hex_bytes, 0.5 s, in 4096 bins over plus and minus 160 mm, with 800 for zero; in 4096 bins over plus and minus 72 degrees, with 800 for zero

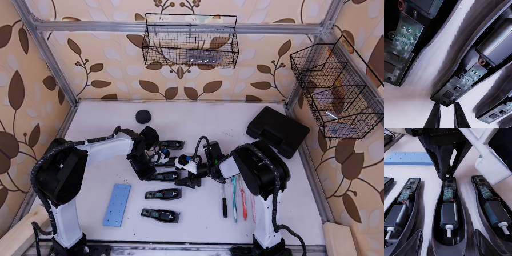R -55 835 437, -91 42 1, 2 2 100, 59. L -178 834 433, 9 100 -3, 58 -8 -81, 13. Camera 862, 0 77 64, 100 0 0

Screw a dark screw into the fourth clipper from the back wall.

85E7F977D7FC7FF7FF5B04518A27388317DD2EDDCB
